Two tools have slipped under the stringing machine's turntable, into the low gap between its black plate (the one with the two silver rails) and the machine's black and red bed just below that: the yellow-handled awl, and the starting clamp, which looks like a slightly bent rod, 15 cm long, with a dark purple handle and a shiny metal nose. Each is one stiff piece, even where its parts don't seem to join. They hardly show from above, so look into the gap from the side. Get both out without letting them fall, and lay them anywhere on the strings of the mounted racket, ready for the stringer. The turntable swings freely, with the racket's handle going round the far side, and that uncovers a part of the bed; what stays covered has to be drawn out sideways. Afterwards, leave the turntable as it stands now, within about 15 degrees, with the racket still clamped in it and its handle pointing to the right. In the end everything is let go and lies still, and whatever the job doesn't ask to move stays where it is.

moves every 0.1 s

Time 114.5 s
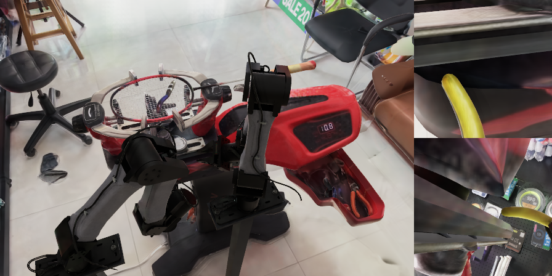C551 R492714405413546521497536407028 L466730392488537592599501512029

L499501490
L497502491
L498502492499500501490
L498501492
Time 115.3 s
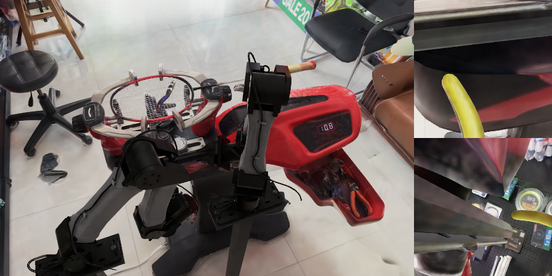C551 R492714405413546521497536407028 L467730389490538592599500511029

L497501498
L497501498
L498501498
hold
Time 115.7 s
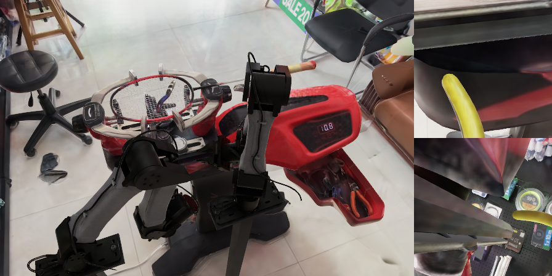C551 R492714405413546521497536407028 L466731389489538592599501511029

hold
hold
hold
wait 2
R501498499501499499500 L501497499
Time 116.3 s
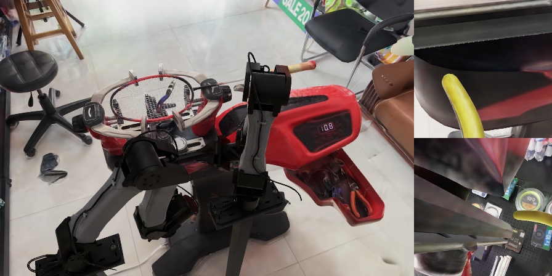C551 R492714405413546521497536407028 L466731388488538592599502512029

R502496498502498497500 L502494498499501500490
R505491496506496494500 L504486496499502500490
R507488495509494491500 L504481494498503500490
R510485492511492487500 L505472493497504501490
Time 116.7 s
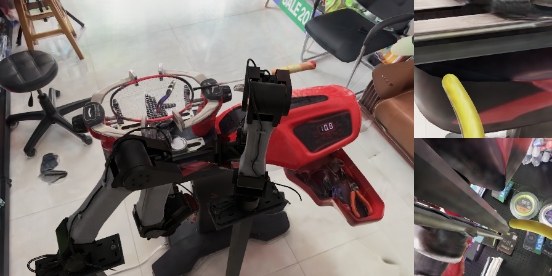C551 R493710404415548521502543410028 L467725387491538592599501510029

R512484490511490485500 L505467493496504501490
R510490490506492488500 L503479495496503502490
R509492489505492488500 L503481495495503503490
R509492488504491488500 L500482494493504506490
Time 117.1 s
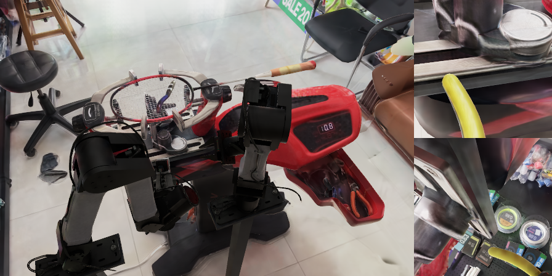C551 R495706402419555520514551415028 L469713386492538592600499509029

R509490491506492488500 L501480495493504505490
R510487495508491488500 L503473496493505503490
R510487494508491488500 L502475495492505505490
R510488495507491488500 L503478496492505506490
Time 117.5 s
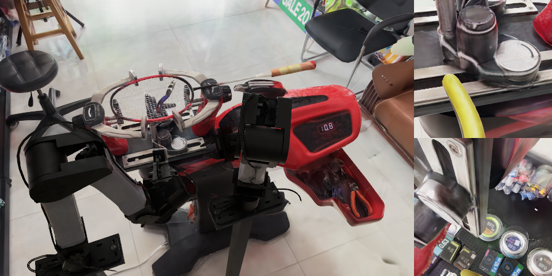C551 R497702401423560519526557422028 L469701386494539592600498507029

R510486496508490488500 L505473498492505505490
R510484497508490487500 L507470498492506505490
R510485497508490488500 L506472499492506505490
R510483498509490488500 L505469499492506505490
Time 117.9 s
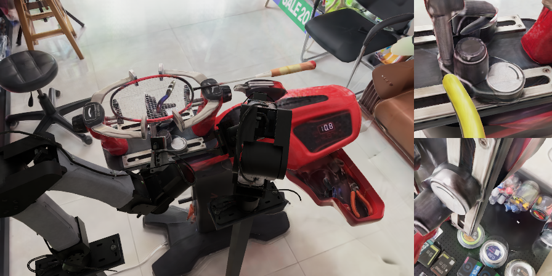C551 R499696401427566519538561431028 L470689385497542591600497504029

R510483498508489488500 L505469500492506506490
R510484498508490488500 L504471500492505506490
R510482500509489487500 L503468502492505505490
R510481499510488487500 L501466503492505505490
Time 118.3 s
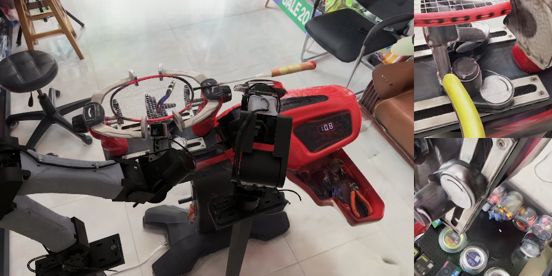C551 R502691402432571519549563440028 L471678385499545589600499501029

R509482500509489488500 L500470504492505505490
R509480501510487487500 L499464508492505504490
R509477502511486485500 L497461512491506504490
R510472505513484483500 L493461521491507503490
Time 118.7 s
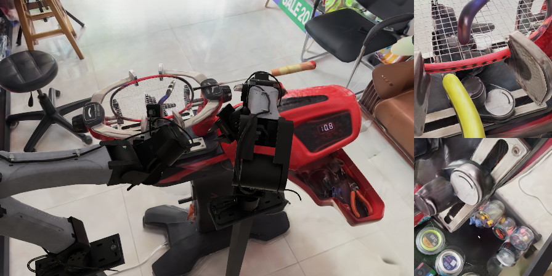C551 R503685403437576519561563452028 L469665388500549587600500500029

R511470507514484483500 L490463526491508502490
R511472507513484483500 L488476531490508503490
R511474506512484483500 L489485534490510503490
R509482504509487486500 L497491526492510502490
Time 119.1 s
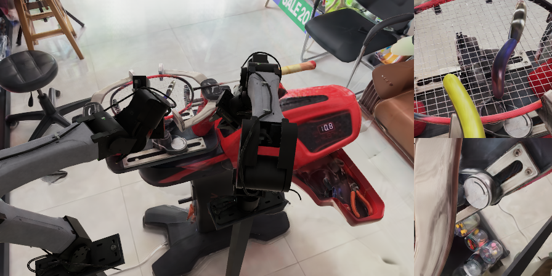C551 R505675407445580522575559471028 L460657398498555584600501502029

R508483506508488486500 L499498528492511501490
R508482507508488486500 L499502533492511501490
R507482509508489487500 L498502534493509500490
R508479512510489486500 L497500537495508499490
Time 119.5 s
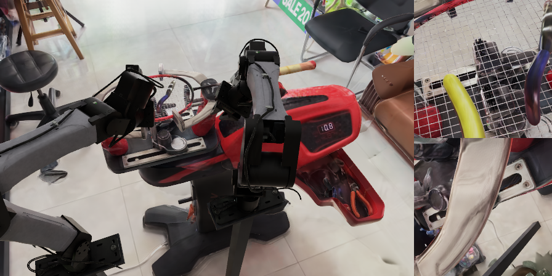C551 R506670409450583523582554482028 L455658405497561579600504500029

R508478513510488484500 L499498539497510497490
R507482511509490486500 L501496535499509496490
R507479514510489486500 L501496537501508496490
R507478515511489484500 L503495541503509495490
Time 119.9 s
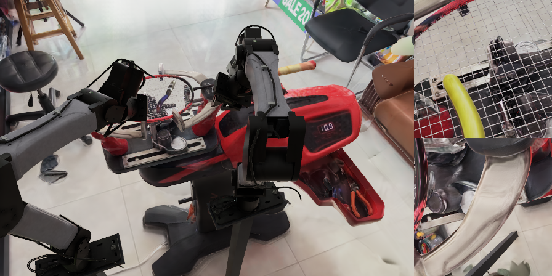C551 R507663412457587525589545496028 L449662412497567574600506498029

R505472520513486482500 L502496546505508495490
R504470523515486481500 L502498546506507495490
R504470523515486481500 L508499539507508494490
R503471523514487480500 L512499535508508494490
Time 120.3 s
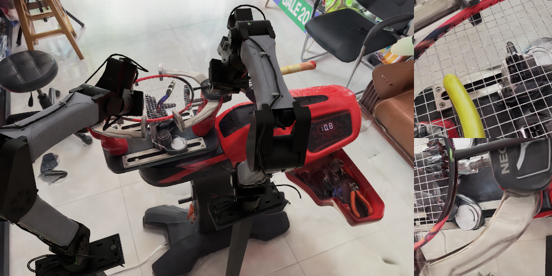C551 R505654418465588531593532515028 L445666419498569573600506497029

R502472522514488481500 L513498530508507494490
R502475520513490482500 L512500526507506495490
R503480517512492484500 L511502522506506495490
R505486513509495488500 L509503519505505496490
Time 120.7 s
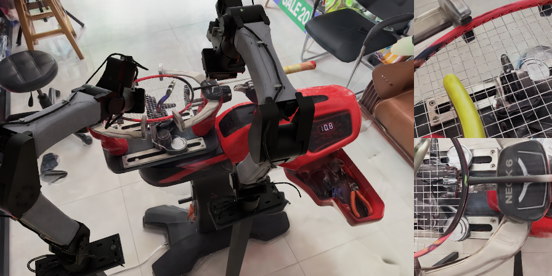C551 R503647422472589537594518529028 L446667423500566575600504496029

R504487513508496490500 L508503517504505496490
R504487513508497490500 L508503516504505496490
R501486513508496491500 L508503515504505496490
R501486512508496491500 L508503515504505497490
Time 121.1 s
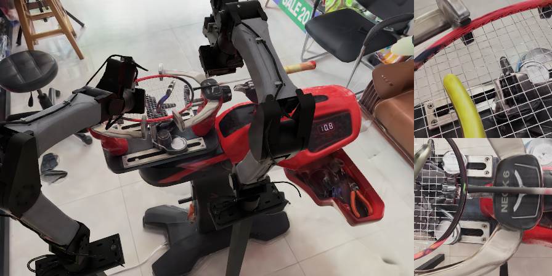C551 R503645424475589539594512533028 L446667423501565576600504496029

R502487512507497492500 L508504514503505497490
R502487512507497492500 L507504513502505497490
R502487512508497492500 L507505513502505497490
R502489511507498493500 L507505513502505497490
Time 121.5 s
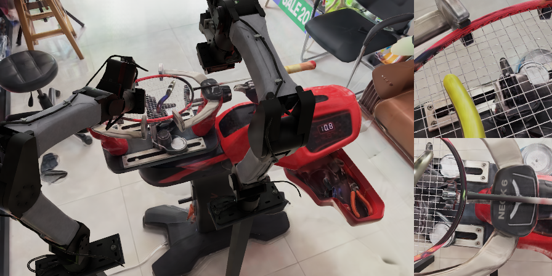C551 R502643425477588541593507537028 L446667423501565576600504495029

R503490509506499495500 L507505513502504497490
R503492509505500496500 L507505513502504497490
R503493509505500496500 L507505513502504497490
R503493509505500496500 L506504511502504497490
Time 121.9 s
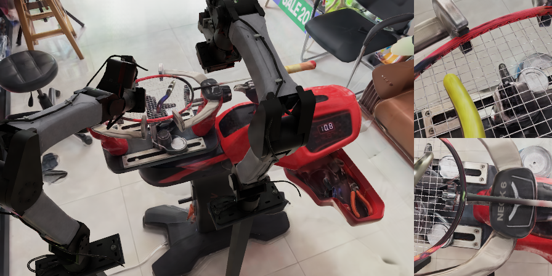C551 R502643425478588542592505538028 L446668426502563577600503495029

R503493508505500496500 L506504506501503498490
R502493507504500497500 L505503502
R502495506503501498500 L503503500
R501497504 L502503499
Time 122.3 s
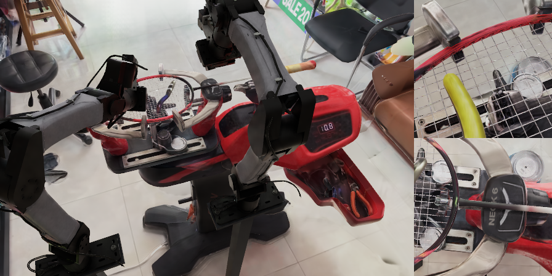C551 R503641427481588544593501538028 L448668427505562578600502493029

R500499503 L501503498
R499499502 L500503498
R499499502 L500503498
R499499501 L500502498
R499499501 L500502498
R499499501 L500502498
R499499501 L500502498
L500502498
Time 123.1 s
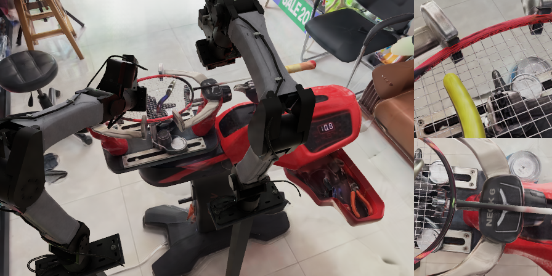C551 R503641427482588545593500537028 L448668427505562578600501493029

L500502498
L499502498
L499502498
L499502498
L499503498
L499504498
L499504498499500500524
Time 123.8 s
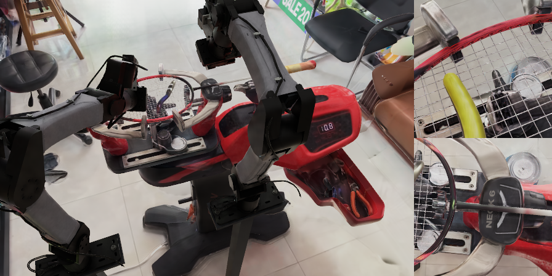C551 R503641427482587545593500537028 L448668427505563578600501492032

L499504498499500500523
L499501500499500500516
L501493504
L501493504
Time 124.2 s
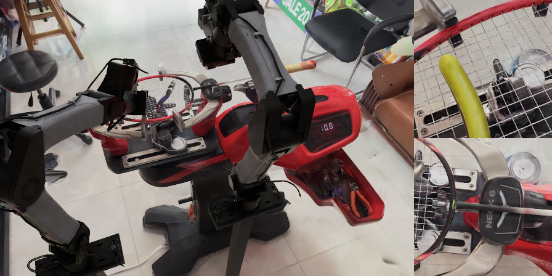C551 R503641427482587545593500537028 L447671426505565576600502492050

L501493504
L501490504
L501487503
L501479502
L501472501
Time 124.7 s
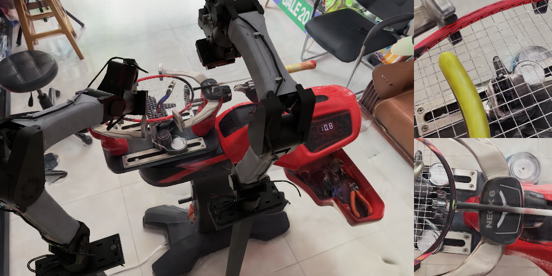C551 R503641427482587545593500537028 L447670425505566575600502492050

L498462498
L495456493502500499500
L488451483500501499500
L481445475498501499500
